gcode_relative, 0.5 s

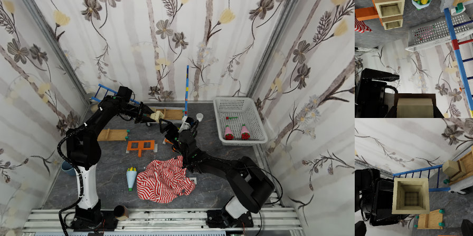R 370 -14 233, 84 54 -6, 18 -38 -91, 94. L 431 54 222, -5 -92 -40, 95 -16 25, 35. Camera -123 -67 891, 63 0 -77, -1 -100 0

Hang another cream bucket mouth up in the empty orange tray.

T1 G91 G1 X40.2 Y27.9 Z3.5 A0.8 B-0.2 C-0.1 S95.2
T2 G91 G1 X0.2 Y0.2 Z-0.3 A0.0 B0.0 C0.0 S22.7
